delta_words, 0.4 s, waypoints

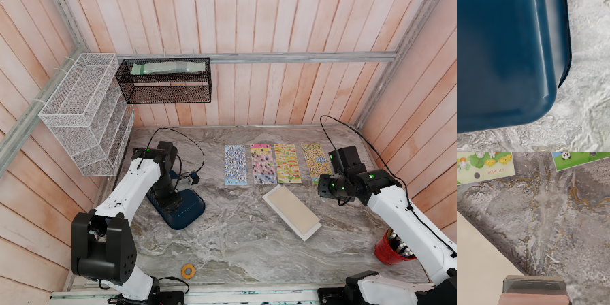R 314 694 407, 1 88 48, 98 9 -18, 30. L -197 740 373, 1 100 -3, 56 -3 -83, 45. Camera 874, 0 78 63, 100 1 0

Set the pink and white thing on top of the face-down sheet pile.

R left 71 down 69 near 1 tipnear 5 ccw 7 tipright 5 close 5 L right 22 down 8 near 74 tipaway 1 ccw 25 tipleft 1 close 3
